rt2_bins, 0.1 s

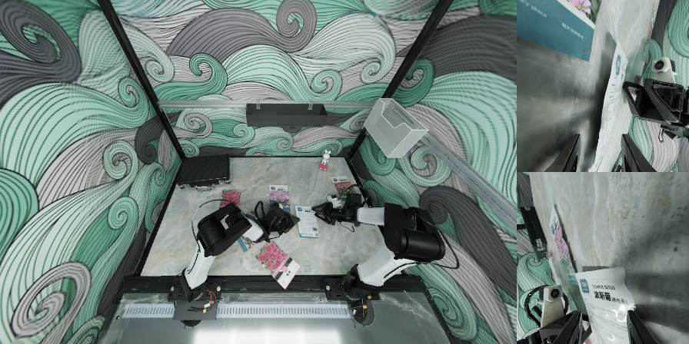R 321 -236 28, 40 72 -57, -29 -49 -82, 38. L 269 -124 25, 31 -82 -47, 19 -44 88, 37. Camera -54 60 795, 64 0 -77, 0 -100 0

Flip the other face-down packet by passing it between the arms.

0 128 128 128 128 128 128 148 130 124 129 127 127 128 147
